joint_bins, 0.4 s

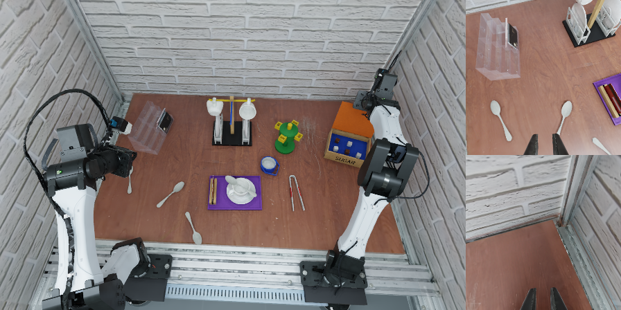R joints -16 125 111 -24 1 2, 594 -475 187, 74 -23 -63, -30 -95 0, 14. L joints 18 55 69 -63 24 26, 250 312 289, 68 -20 -70, -29 -96 -1, 14. Camera -150 -5 932, 54 3 -84, 4 -100 -1

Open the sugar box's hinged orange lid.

128 130 129 129 126 128 35 128 128 128 128 128 128 38
